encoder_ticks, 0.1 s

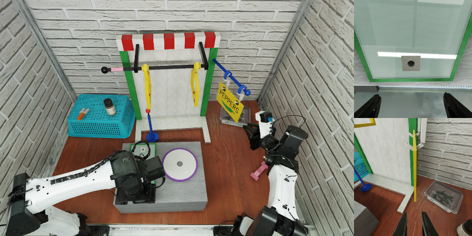R joints -29 66 45 -3 -53 -20, 350 -345 268, 87 43 -26, 45 -89 0, 19. L joints -66 85 76 -81 4 -69, 91 75 173, -7 -1 -100, 6 -100 1, 82. Camera -115 -57 903, 62 0 -78, 0 -100 1
1713,2798,2561,2009,1439,1819,19,1299,3020,2910,1121,2088,1261,82

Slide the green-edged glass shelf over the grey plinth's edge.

1713,2798,2561,2009,1439,1819,20,1301,3018,2897,1134,2088,1263,83
